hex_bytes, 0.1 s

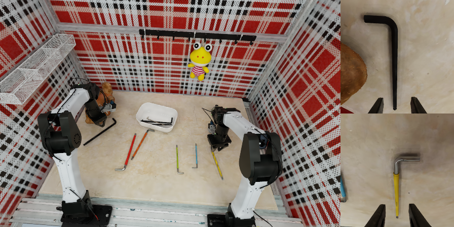R 262 740 359, 3 98 -17, 98 0 18, 33. L -370 719 496, 0 100 -4, 73 -3 -68, 34. Camera 802, 2 78 63, 100 -3 0

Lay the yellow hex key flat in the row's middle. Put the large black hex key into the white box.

7FA7FB86A8027F1800A4A7EA8148937E97F17FA9FD
